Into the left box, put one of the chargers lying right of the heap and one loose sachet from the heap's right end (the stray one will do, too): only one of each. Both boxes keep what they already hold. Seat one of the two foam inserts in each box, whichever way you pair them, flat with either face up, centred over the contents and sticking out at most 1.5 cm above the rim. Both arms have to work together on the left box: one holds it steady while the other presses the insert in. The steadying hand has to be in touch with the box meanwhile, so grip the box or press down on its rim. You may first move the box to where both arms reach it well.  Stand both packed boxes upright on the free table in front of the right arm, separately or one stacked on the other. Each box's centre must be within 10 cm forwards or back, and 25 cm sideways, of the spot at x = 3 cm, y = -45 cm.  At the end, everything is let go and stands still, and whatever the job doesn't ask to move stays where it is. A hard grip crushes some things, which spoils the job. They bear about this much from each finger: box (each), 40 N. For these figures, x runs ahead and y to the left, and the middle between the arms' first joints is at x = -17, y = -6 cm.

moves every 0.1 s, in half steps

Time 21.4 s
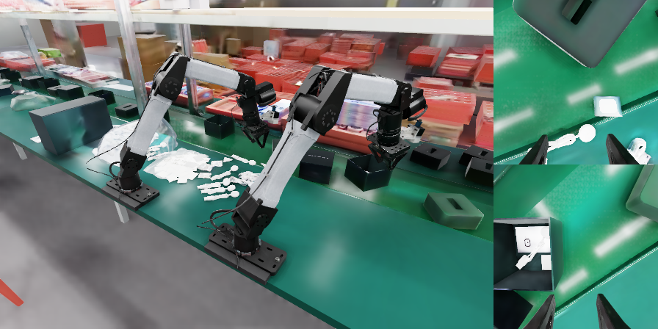C531 R606609434525595517532508406042 L511619489519597512554499416058

R508524533494502507500 L515518458502502506500
R504522516494504507500 L506518476503500508500
R502522512494504507500 L505516483502500506500
R504522511494504507500 L505514485504500505500
R506522515493504505500 L507508485504502505500
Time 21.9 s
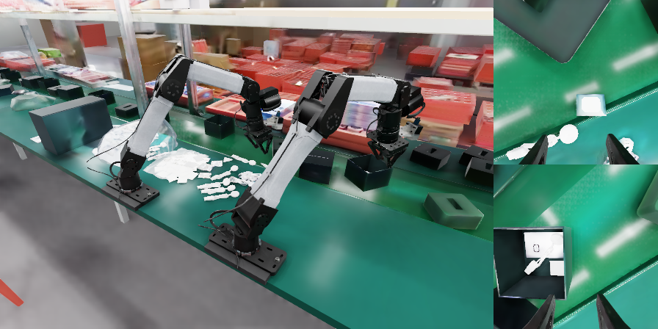C531 R608609438524596517533508406042 L513622483518598510553499415058

R503524514493502505500 L509508484504502505500
R500524513494502507500 L508508486
R502522510493502505500 L507506489
R503522509493504505500 L505506490
R501524508493502505500 L505504490505502502500
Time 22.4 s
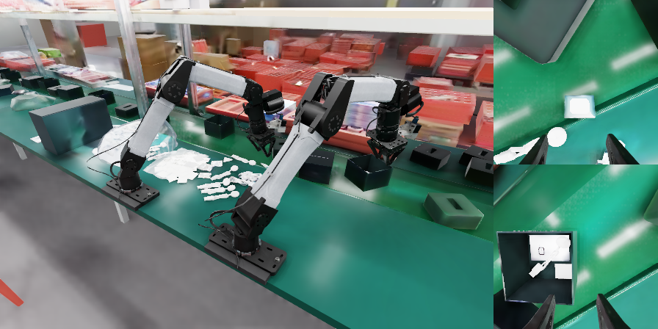C531 R608609441524596517534509406042 L515623479517598509552499415058

R500524506493504505500 L502504495
R501524502493504505500
R502522499493504505500 L498504501506500504500
R501522497493504505500 L497504503504500505500
R501522497493504505500 L497504503
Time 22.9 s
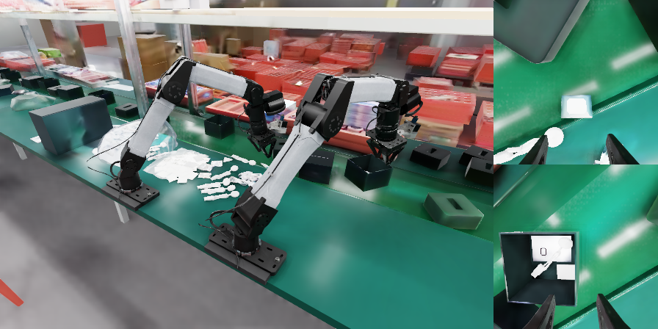C531 R608610442523596517534509406042 L516624478517598510551500414058

R501522497493504505500
R501520497495502504500
R499512498
hold
hold
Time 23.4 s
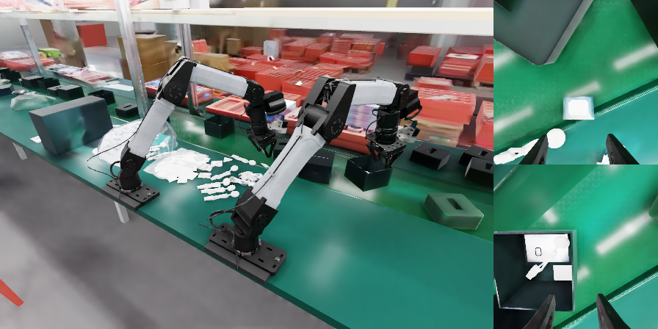C531 R608613442521597514532507406042 L516624479516598511552501414058

hold
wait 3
R501510504 L504508500
R502520506 L509518501499500503500
R503528508 L514524503498500505500
R503538509 L515528505496500506500
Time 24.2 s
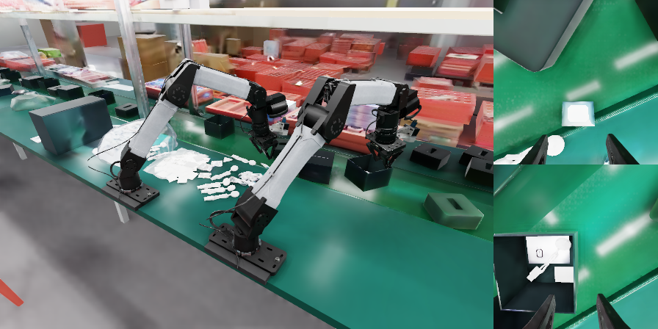C531 R609613442522596515533507406042 L517626479515598511551502414058

R505544507 L512528504496500506495
R507544506 L508526504494500507495
R506540504 L505526502494500507500
R506536504 L503526503496500506500
R505536502 L500528500
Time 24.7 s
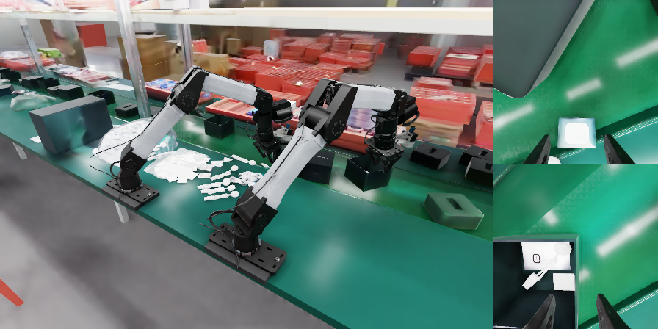C531 R610618444522596515533507406042 L520632480511599509551503414053

R505536502 L499528503
R503538503 L501528502
R505538502 L503530503
R505538502 L506532504
R503538503 L503538503
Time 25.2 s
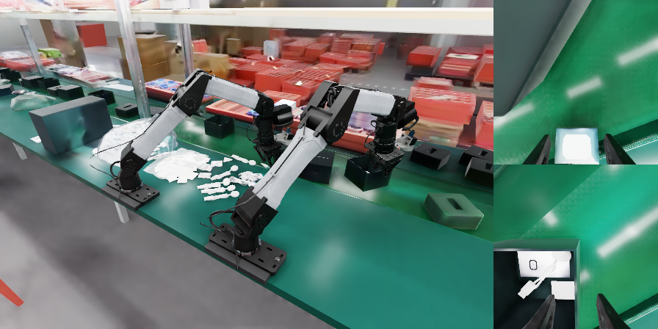C531 R611622444522596515533507406042 L521636481510599509551503414053

R501530502 L499532503
R500524500 L496524500
R499518498 L494516500
R499518498 L494514500
R497518499 L491514499
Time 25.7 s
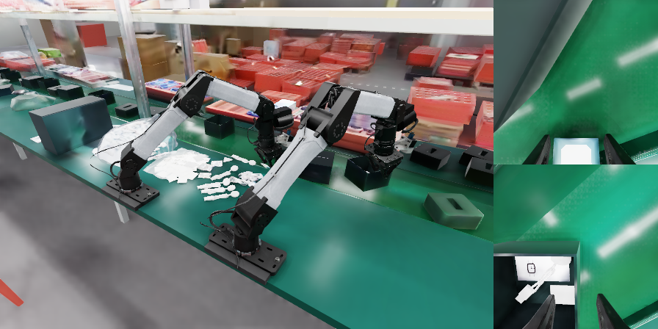C531 R611624444522596515533507406042 L521638481510599509551503414053

R497514499 L491514499
R499510498498500501463 L493510498496502501482
R500504500500500500463 L496508500498502501482
R500502500500500500482 L495508498498502501490
L495506498498500501494
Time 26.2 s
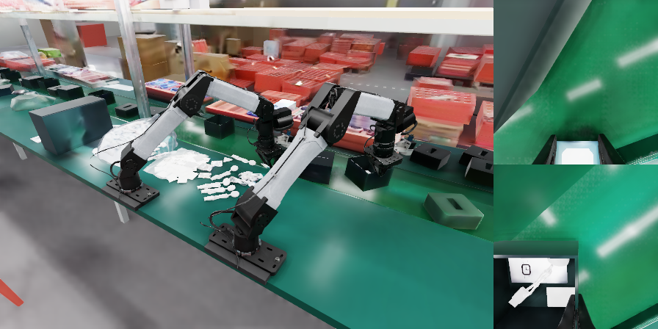C531 R611625444522597514533506406002 L521639481511599509551502414041

L492508496496500501494
L492508496497500503495
R501488502501500497500 L497492499497500499505
R501474504502500495500 L502476499500500496500
R504448505507500491500 L509444501502500489500
R507422506510500486500 L515412505506500481500
R509402507513500483500 L519388506506500476500
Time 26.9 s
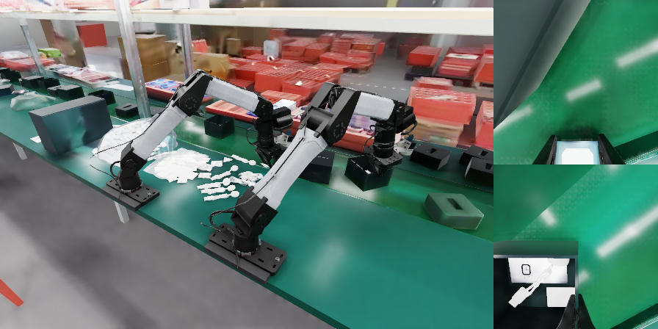C531 R611625444522596514533506406002 L521637481512599509551502414041

R509382507513500478500 L527366509509500471500
R509388507514500480500 L525382510507500474500
R508400505512500481500 L519410510508500480500
R506422504510500486500 L514438508506500487500
R504438505507500489500 L512450509505500490500
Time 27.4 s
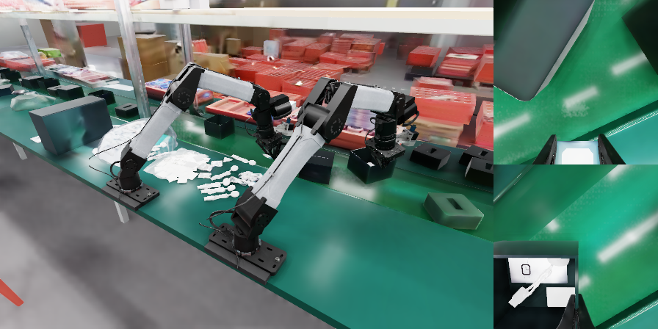C531 R612618445527595517533508406002 L523628481520597511551500414041

R504442505507500489500 L511450507505500490500
R504442505507500489500 L512450509505500490500
R506444504507500491500 L512450509505500490500
R505452502505500492500 L512454509505500490500
R504470500504500494500 L508468505504500492500
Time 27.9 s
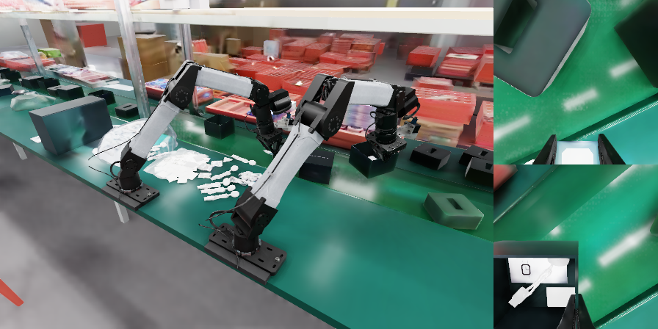C531 R612611445531593520533509406002 L524622481523597512551499414041

R503490501 L503488503
L501504502
R502506499 L498510501
R502506499 L500510500
R502506499 L500510500
R502504499 L500510500
R502504499 L500510500
R502504499 L500510500
R502504499 L500510500
R502504499 L500510500
R502504499 L500510500
R492500473499502503500 L485502523501496502500
R484494444497504503500 L470496545501494502500
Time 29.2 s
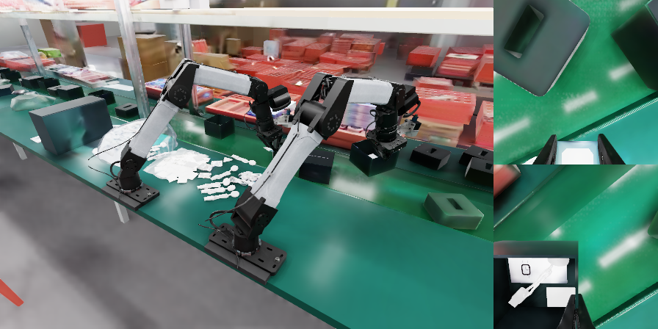C531 R611611444531593519533509406002 L524620483524596513551499414041

R481494447 L471494543
R484480433497506499500 L463488550500494500500
R486472428499506496500 L458482547502494499500
R477478421497506499500 L454476549
R477482415497506499500 L454462555504494494500
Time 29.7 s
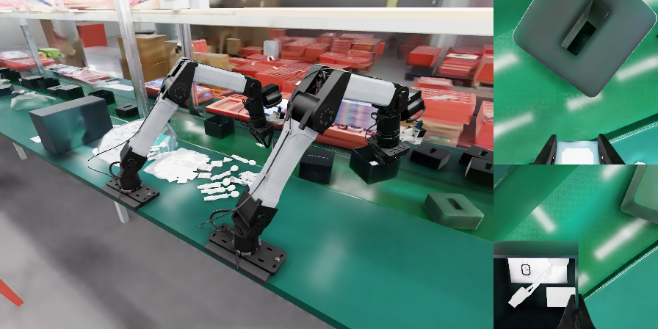C531 R607609430529594516527507404002 L516622495521597515557500418041

R478488412497504499500 L456448561505494492500
R478494417497504499500 L457448556505494492500
R478496417498504501500 L459450556504494492500
R477498419498504501500 L458456554504494494500
R476500422498502501500 L457458552502496495500
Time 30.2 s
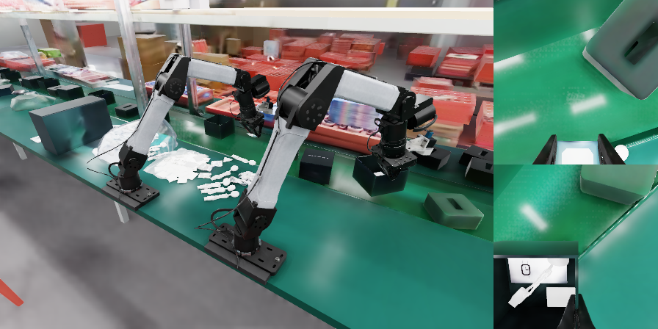C531 R603608414529595512521506402002 L508617508522596519562501421041

R473502420496502501500 L456454554502496495500
R473502420496502501500 L459446556504496492500
R472502423 L462440554505496492500
R470504419499502503500 L462444554505496492500
R470504417499502503500 L461446555505496492500
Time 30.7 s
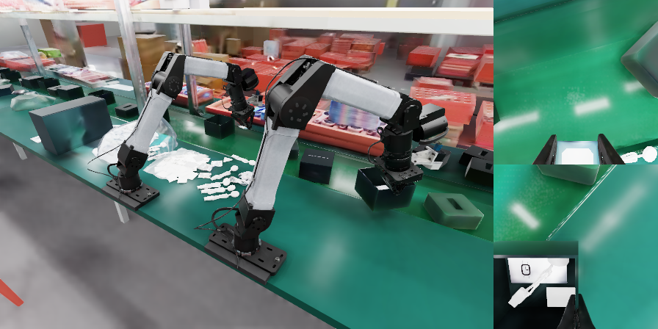C531 R597609396529595508515503401002 L498614523522595521567501426041

R472504423499502503500 L461450555504496494500
R469506422497500503500 L459458558504494494500
R467508423497500503500 L459466558504494494500
R468508424497500503500 L460484553501496497500
R469514426498500505500 L459498556499496498500
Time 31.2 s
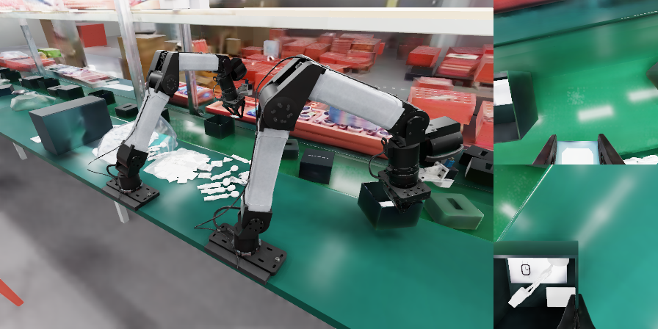C531 R593609378528596504509501400002 L489606537524593527572502430041

R470520430500498504500 L459506562499494498500
R470524441500498504500 L462514554
R475532462 L461520555497496499500
R482536481 L461520557497496499500
R491536493503494501500 L465518551497496499500
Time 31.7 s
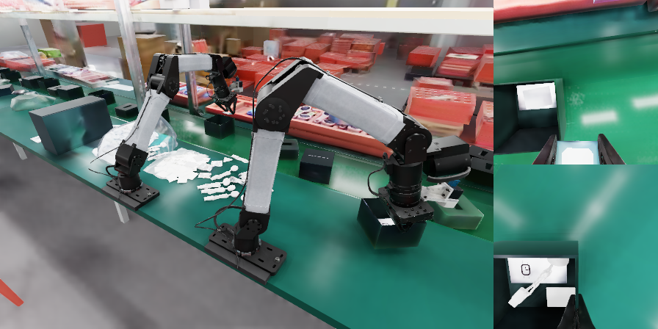C531 R589614368526596502507500400002 L480608551523593530576502435041

R493534498 L466518553499496498500
R497530497 L470520545499496498500
R496532500 L474520539497496497500
R492532503 L481518535
R492528503 L489514521
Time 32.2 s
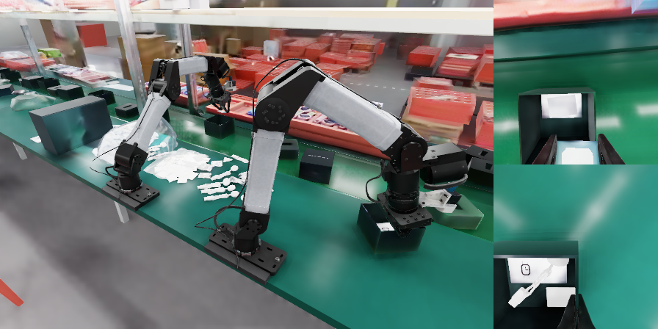C531 R589617367529596502508500400002 L473610562522592532579503439041

R491530503502498506500 L492514514497500499500
R491532503502496506500 L494512507
R488534502502498506500 L495512510
R488534502503498508500 L494512513
R488532502503498508500 L492514514497500497500
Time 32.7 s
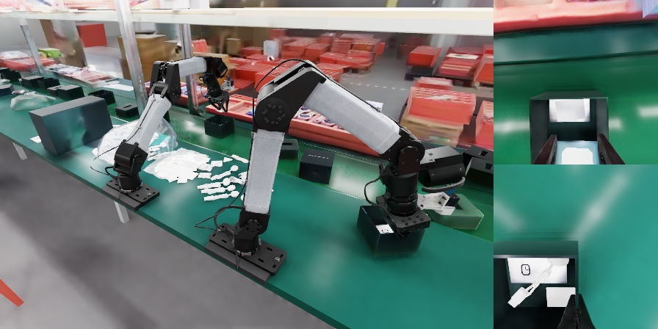C531 R590618367530595502508499400002 L471611565522592533579503439041

R490532502503498508500 L493514509
R488536502503498508500 L495514508495498498500
R486536503503498509500 L498512505
R486534503503498509500 L503510501
R486530503503498509500 L502512495
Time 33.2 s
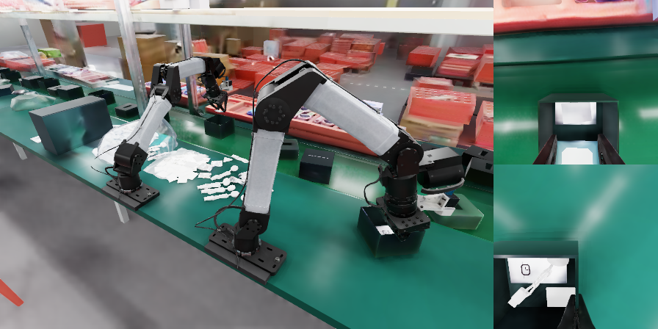C531 R590619367531595502508499400002 L469611567522592533580502440041

R486530503502498510500 L504510494
R484530504502498510500 L504510494
R484530504502498510500 L504510494
R486526503503498509500 L502510495
R492516503502498506500 L503508497
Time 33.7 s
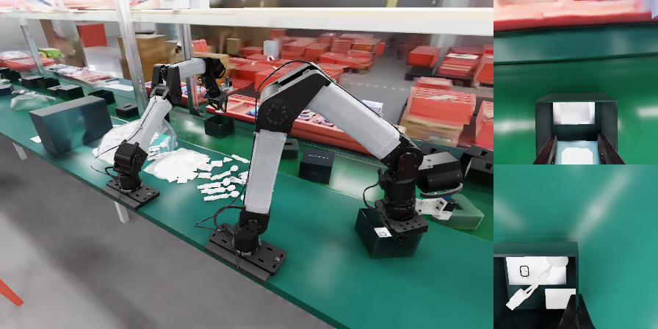C531 R589622367529596502508500400002 L469612567523592532580501440041

R492510503 L501506497
R492508503
R492508501
R492508501
R492508501
R492508503
